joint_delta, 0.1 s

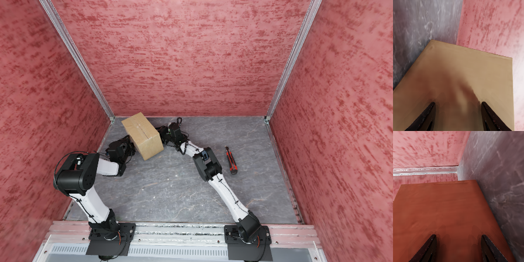R joints 36 165 134 20 -27 86, 545 193 65, 43 88 -18, -11 -15 -98, 54. L joints 2 104 34 53 -3 -100, 456 327 102, 96 9 -28, 26 18 95, 55. Camera -134 -109 878, 65 4 -76, 3 -100 -3

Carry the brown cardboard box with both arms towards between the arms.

R512474493497486501499 L485463511470535508499
